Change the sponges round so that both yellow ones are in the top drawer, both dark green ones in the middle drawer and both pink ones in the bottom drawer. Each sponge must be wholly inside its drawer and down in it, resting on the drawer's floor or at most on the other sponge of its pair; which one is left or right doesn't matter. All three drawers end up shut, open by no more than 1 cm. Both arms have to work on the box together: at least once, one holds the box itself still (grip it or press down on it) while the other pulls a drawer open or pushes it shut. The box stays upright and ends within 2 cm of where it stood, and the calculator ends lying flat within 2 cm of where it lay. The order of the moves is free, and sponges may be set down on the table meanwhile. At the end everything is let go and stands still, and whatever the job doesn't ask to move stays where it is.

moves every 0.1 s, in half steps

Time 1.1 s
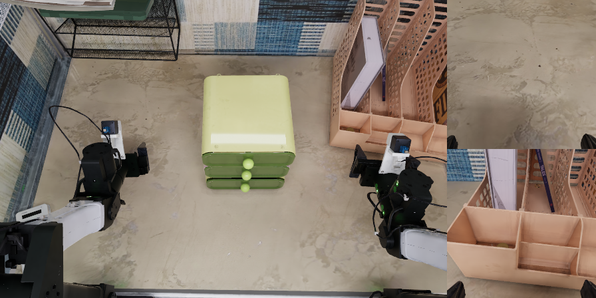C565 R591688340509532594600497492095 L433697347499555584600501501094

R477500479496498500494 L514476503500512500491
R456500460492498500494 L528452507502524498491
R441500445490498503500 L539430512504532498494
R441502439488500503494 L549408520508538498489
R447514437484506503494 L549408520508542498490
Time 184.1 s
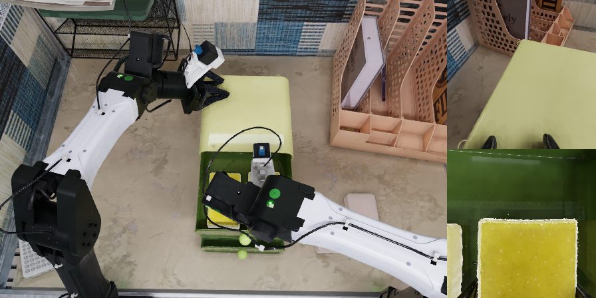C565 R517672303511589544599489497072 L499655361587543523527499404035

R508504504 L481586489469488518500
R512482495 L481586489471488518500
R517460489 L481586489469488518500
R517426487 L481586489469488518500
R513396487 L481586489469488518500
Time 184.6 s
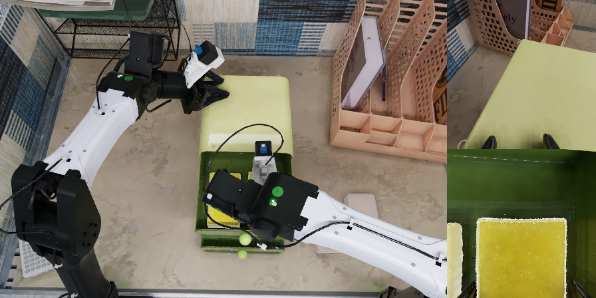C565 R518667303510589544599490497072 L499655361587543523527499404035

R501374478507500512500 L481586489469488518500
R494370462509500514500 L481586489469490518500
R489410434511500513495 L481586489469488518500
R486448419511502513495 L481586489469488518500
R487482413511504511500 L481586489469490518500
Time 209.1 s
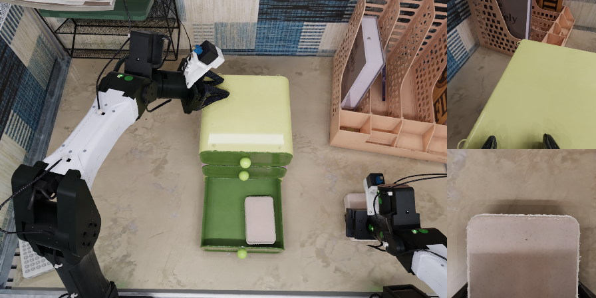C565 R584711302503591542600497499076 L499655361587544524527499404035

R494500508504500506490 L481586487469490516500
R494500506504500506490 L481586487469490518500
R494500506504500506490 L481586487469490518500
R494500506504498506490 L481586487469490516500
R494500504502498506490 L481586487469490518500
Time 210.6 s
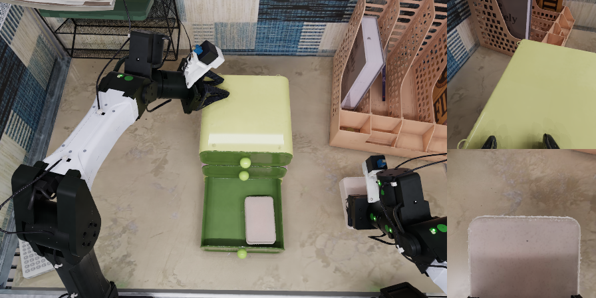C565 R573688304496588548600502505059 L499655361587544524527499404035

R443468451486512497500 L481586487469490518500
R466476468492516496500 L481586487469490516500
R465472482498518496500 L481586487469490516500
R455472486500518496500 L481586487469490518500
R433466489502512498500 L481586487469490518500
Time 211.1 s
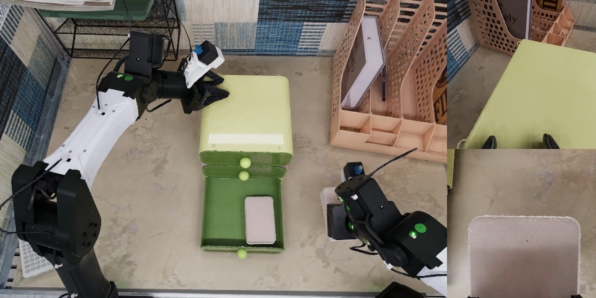C565 R560684297497591542600501505059 L499655361587544524527499404035

R454470496504514500500 L481586487469490516500
R456476502504516502500 L481586487469490518500
R448480505504516500500 L481586487469490518500
R426482506504512500500 L481586487469490518500
R444484507506510502500 L481586487469490516500
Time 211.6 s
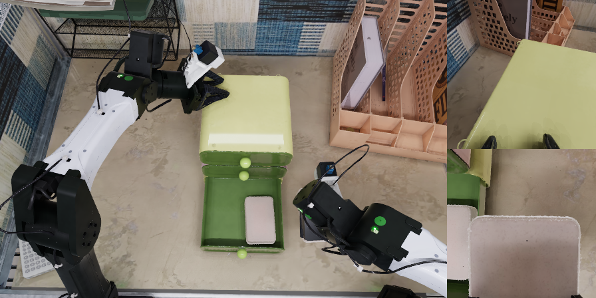C565 R546683296498591541600501503059 L499655361587544524527499404035

R446486511508512504500 L481586487469490518500
R439488513508512504500 L481586487469490518500
R417488516508508504500 L481586487469490516500
R435488517508508506500 L481586487469490516500
R437488517508508506500 L481586487469490518500
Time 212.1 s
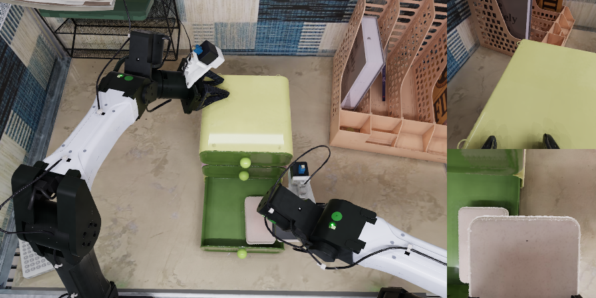C565 R534684297498592540600501502059 L499655361587544524527499404035

R431486518510508505500 L481586487469490518500
R411490519508506506500 L481586487469490516500
R433492513508506506500 L481586487469490516500
R435492515508508506500 L481586487469490518500
R431490516508508506500 L481586487469490518500
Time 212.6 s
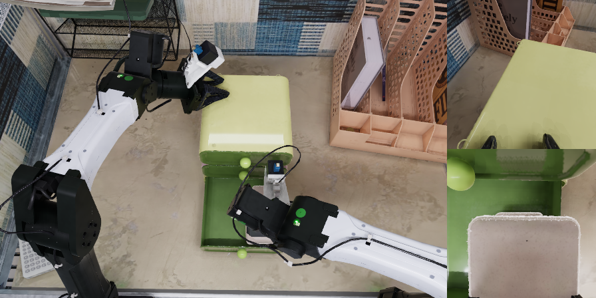C565 R519684299496591541600504500059 L499655361587544524527499404035

R417490516508506504500 L481586487469490518500
R434492511506504502500 L481586487469490518500
R446492511506504502500 L481586487469490518500
R456492510506506502500 L481586487469490516500
R458492508506504500500 L481586487469490516500
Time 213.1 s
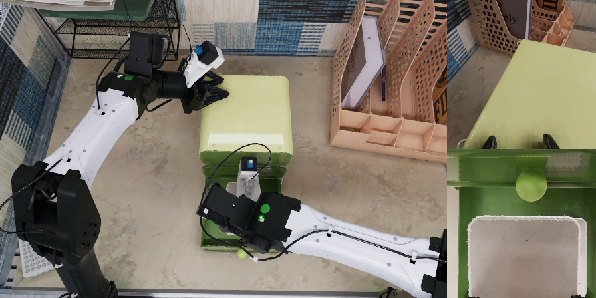C565 R507684300494591542600508499059 L499655361587544524527499404035

R464496506506504498500 L481586487469490518500
R474496503506504498500 L481586487469490518500
R480494505506504498500 L481586487469490518500
R484494505506504496500 L481586487469490518500
R484492505506502496500 L481586487469490516500
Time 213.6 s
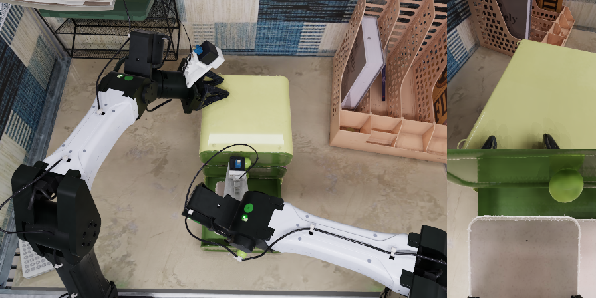C565 R500685301493590542600509498059 L499655361587544524527499404035

R484494505506502496500 L481586487469490518500
R486496503506502496500 L481586487469490518500
R490496503506502496500 L481586487469490518500
R496496502506502496500 L481586487469490516500
R500494504506502496500 L481586487469490518500
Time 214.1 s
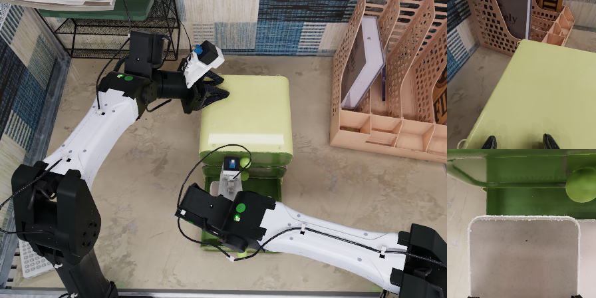C565 R497685301493590542600509498059 L499655361587544524527499404035

R502494504506502496500 L481586487469490518500
R502494504506502496500 L481586487469490518500
R502494504506502496500 L481586487469490518500
R502494504506502496500 L481586487469490516500
R502494504506502496500 L481586487469490516500
R500494502 L481586487469490518500
R500496502 L481586487469490518500
L481586487469490518500
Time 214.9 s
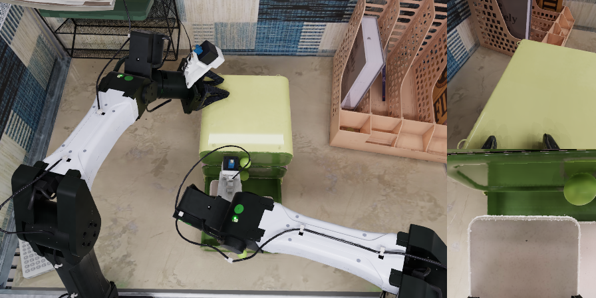C565 R497684301494589544600508497059 L499655361587544524527499404035

L481586487469490518500
L481586487469490518500
L481586487469490518500
L481586487469490516500
R494530504 L481586487469490516500
R488558509 L481586487469490518500
R487574511 L481586487469490518500
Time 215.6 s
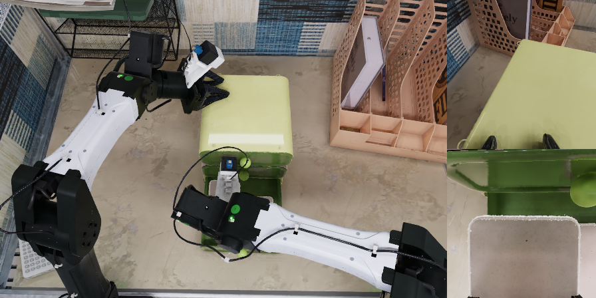C565 R496686302494589545600508497059 L499655361587544524527499404035

R492592508 L481586487469490516500
R494594508 L481586487469490518500
R494566508 L481586487469490518500
R496564508 L481586487469490518500
R498566508502500506500 L481586487469490516500
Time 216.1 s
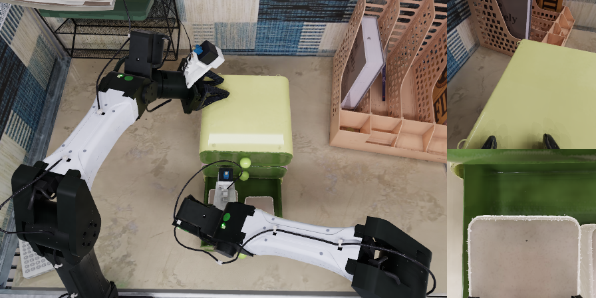C565 R496702302496590544600506497059 L499655361587544524527499404035

R508566506 L481586487469490516500
R516562501 L481586487469490518500
R512536503500500504517 L481586487469490518500
R504516506500500504517 L481586487469490518500
R502508506500500504512 L481586487469490518500
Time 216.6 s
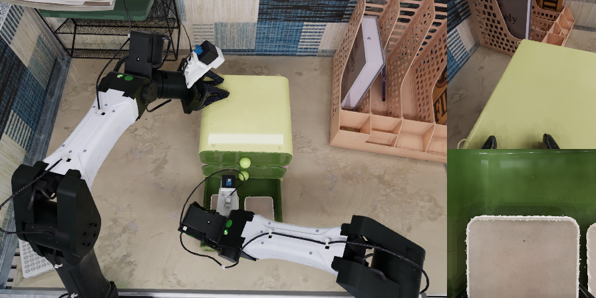C565 R497710302495590544600506497075 L499655361587544524527499404035

R504508504 L481586487469490516500
R504508504 L481586487469490516500
R504508504 L481586487469490518500
R510488497 L481586487469490518500
R518466493 L481586487469490516500
R518432491 L481586487469490516500
R517402489 L481586487469490516500
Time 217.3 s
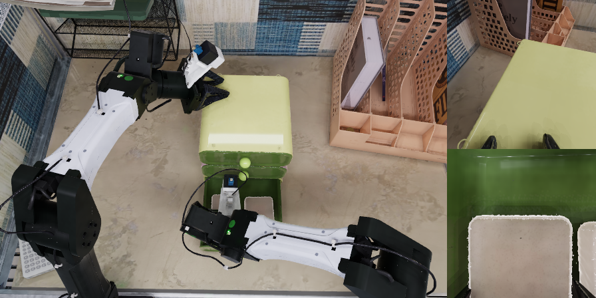C565 R498708301495589545600507497076 L499655361587544524527499404035

R513374481 L481586487469490518500
R507360472500500500500 L481586487469490518500
R515390443504500496495 L481586487469490516500
R534428420505500490495 L481586487469490516500
R551464409507502484495 L481586487469490516500
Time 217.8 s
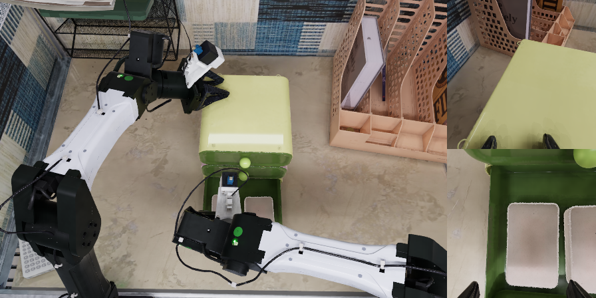C565 R496686293492588547600510500071 L499655361587544524527499404035

R560488413509506484491 L481586487469490516500
R564498417513508483495 L481586487469490518500
R564502419515508485500 L481586487469490516500
R553524439520508491496 L481586487469490516500
R544546460524508495495 L481586487469490516500
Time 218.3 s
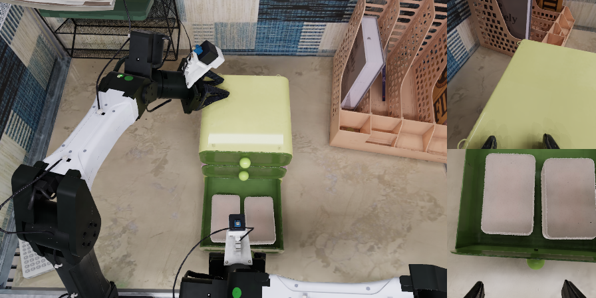C565 R504690275500584554600500501063 L499655361587544524527499404035

R539560478524510497500 L481586487469490518500
R520568503528508501500 L481586487469490518500
R507576522530506502500 L481586487469490516500
R503566528526506503500 L481586487469490516500
R500538546526504505500 L481586487469490518500
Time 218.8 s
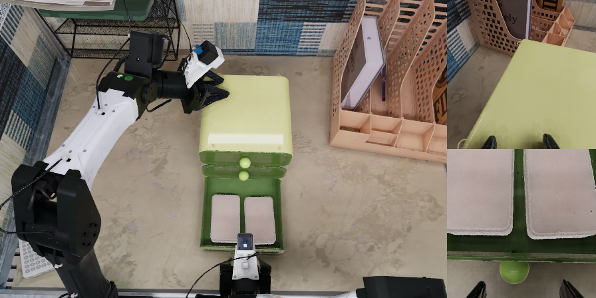C565 R508704275504576565600497498061 L499655361587544524527499404035

R497512564528502507500 L481586487469490518500
R502498586534500504500 L481586487469490516500
R507498602538500498500 L481586487469490516500
R509496592538498494500 L481586487469490518500
R507494594540498494500 L481586487469490518500
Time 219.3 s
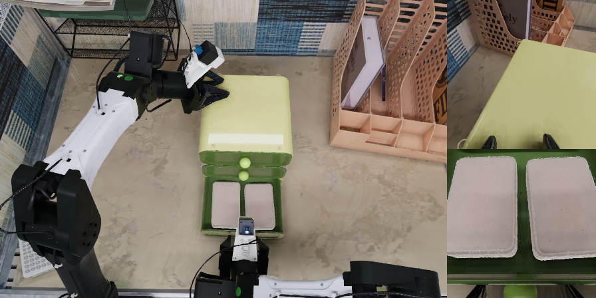C565 R508705290502563577600501496061 L499655361587544524527499404035

R507492594542498494500 L481586487469490516500
R505490592540498494500 L481586487469490516500
R505488594542498494500 L481586487469490516500
R503486592542498494500 L481586487469490518500
R501484588540498496500 L481586487469490518500
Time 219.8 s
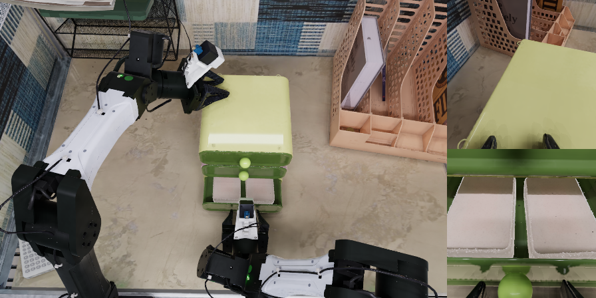C565 R509706306503545589600499497061 L499655361587544524527499404035

R497482564530500498500 L481586487469490516500
R497480554524498501500 L481586487469490516500
R496480546518498501500 L481586487469490518500
R500486546514500499500 L481586487469490516500
R504490540510502499500 L481586487469490516500
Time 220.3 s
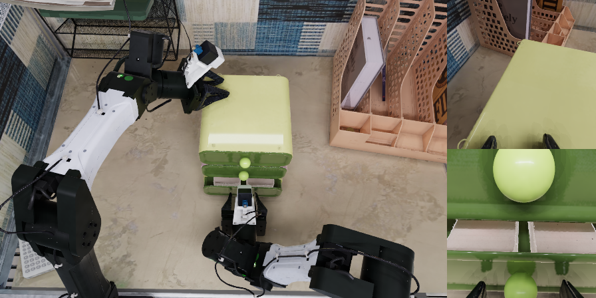C565 R509705316503535594600498498061 L499655361587544524527499404035

R504490532508500500500 L481586487469490518500
R501492528 L481586487469490516500
R503494526 L481586487469490516500
R503500524 L481586487469490516500
R503500524 L481586487469490518500
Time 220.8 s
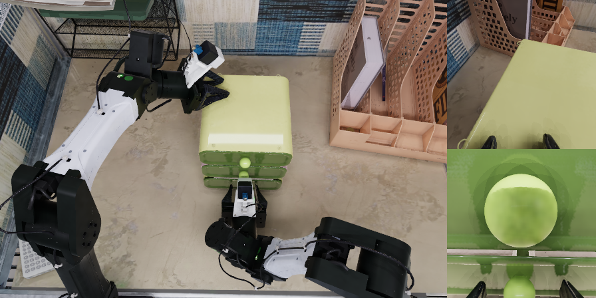C565 R509703320504532595600498497061 L499655361587544524527499404035

R501502520 L481586487469490518500
R499502514 L481586487469490516500
R497504510 L481586487469490516500
R497504510 L481586487469490516500
R497502510 L481586487469490516500
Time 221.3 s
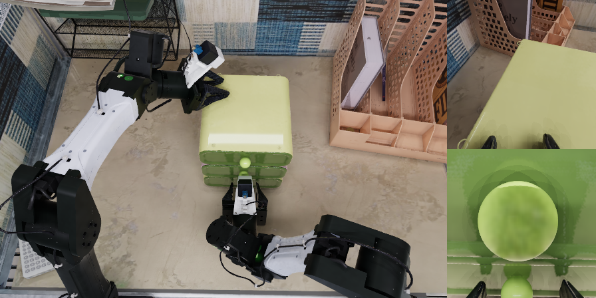C565 R510703321504531595600496497061 L499655361587544524527499404035

R497502510 L481586487469490516500
R497502510 L481586487469490518500
R497502510 L481586487469490516500
R497502510 L481586487469490516500
R495498480 L488560491479492511500
R493494450498498506500 L494534494488496505500
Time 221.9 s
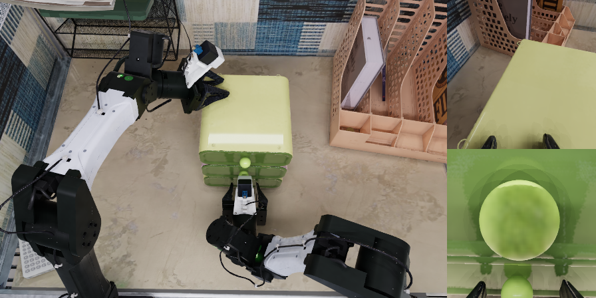C565 R509704321504532595600497497061 L499655361587544524527499404035

R495492434 L498520498494498500500
R500476420 L498492498
R510460419 L496464496496498500500
R516454427502506502500 L496442496
R520464451502508500500 L481422487
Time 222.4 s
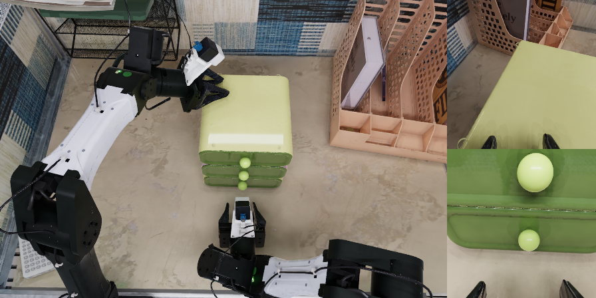C565 R507701307500534594600499500061 L498653360586545522527496404035

R519476477502508498500 L467412478506498498500
R520482493504506498500 L456416468
R514482497504504500500 L462422470508500498500
R508480498 L460416470514500495500
R508480498 L464418468516502493500
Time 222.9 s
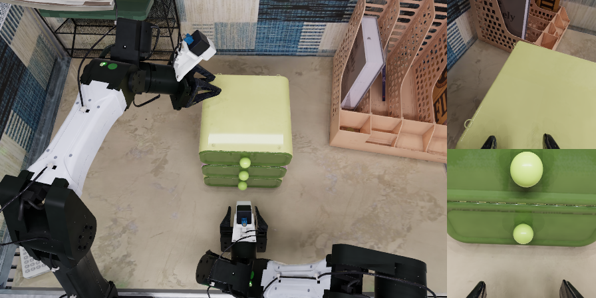C565 R508701305502534594600498498061 L494648358585548522529492405035

R508480498 L464424464516504493500
R508480498 L466432466516504493500
R508480498 L470442467514504493500
R508480498 L476450471512504493500
R506482498 L479452473512504493500
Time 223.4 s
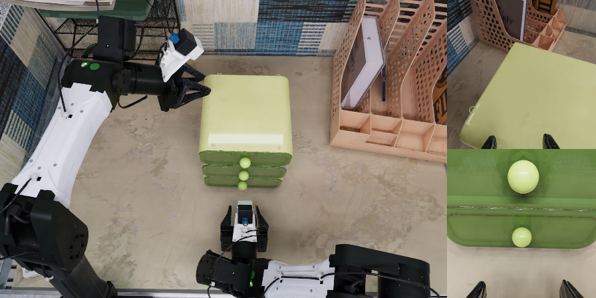C565 R508699305503533594600499497061 L489643354585547522529493404035

R506490498 L479452473512504495500
R504498496 L479450473512504495500
R504502496 L481448473514502495500
R502502496 L485448477514502493500
R502502496 L489450481516502493500
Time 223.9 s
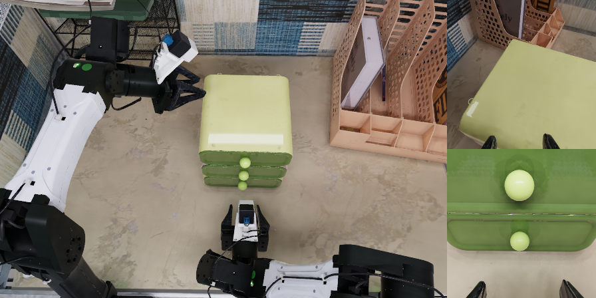C565 R509698305503532595600499497061 L486642352585547522529493404035

R502502496 L491454484514504493500
R502502496 L491458486514504493500
R502502496 L491458488514502493500
R502502496 L493458488514502493500
R502502496 L493458488514502495500
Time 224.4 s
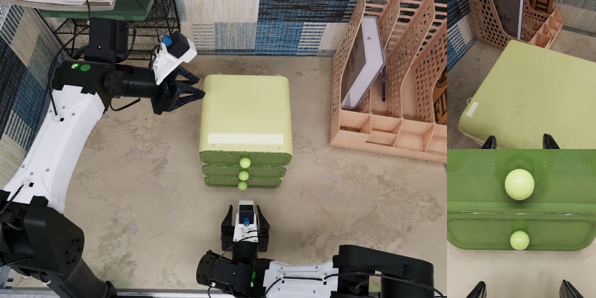C565 R509698305503532595600499497061 L486642351586547522528493404035

L493456490514502493500
L493456490514502493500
L493456488514502493500
L493456490514502495500
L493456490514502495500
L493456490514502493500
L493456490514502493500
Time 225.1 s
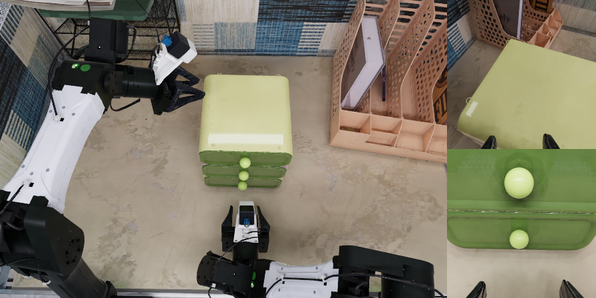C565 R509698305503532595600498497061 L486642351586547521528493404035

L493456490514502493500
L493456490514502493500
L493456490514502493500
L493456490514502493500
L494458492514502495500
L498468494512502497500
L500484500508500498500
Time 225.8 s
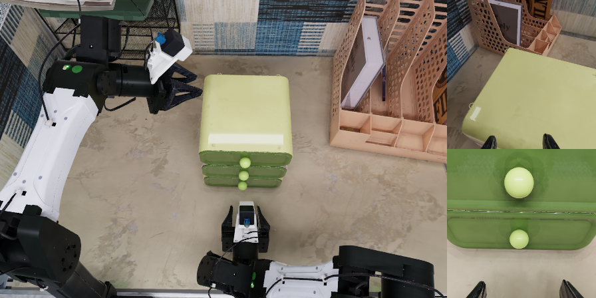C565 R509698305503532595600498497061 L485637350587544523527496404035

L500492504
L500494504
L500496502
L500496500
hold
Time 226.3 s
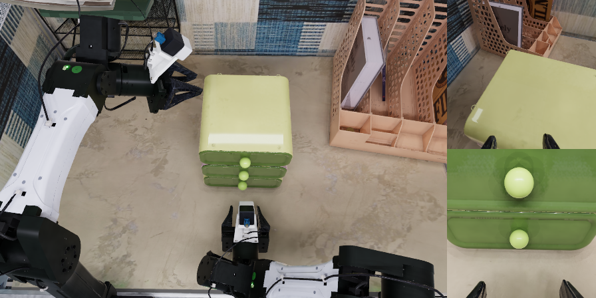C565 R509698305503532595600498497061 L485637350587544524527498404035

hold
hold
hold
hold
hold
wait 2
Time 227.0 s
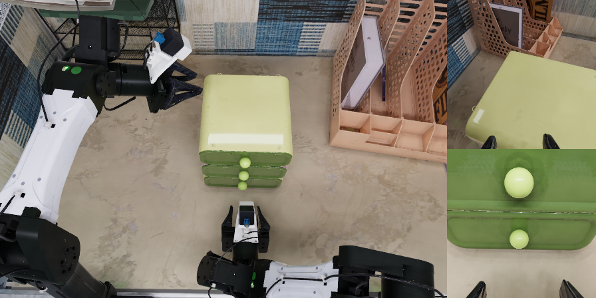C565 R509698305503532595600498497061 L485636350587543524527498404035

hold
hold
hold
hold
hold
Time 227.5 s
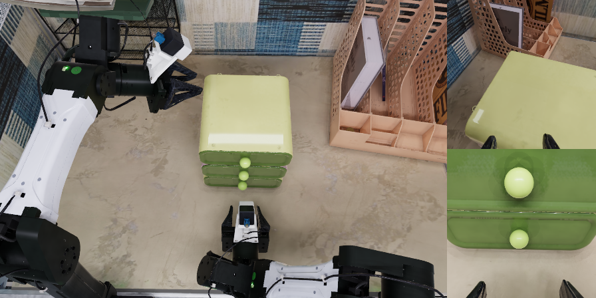C565 R509698305503532595600498497061 L485636350587543524527498404035

done
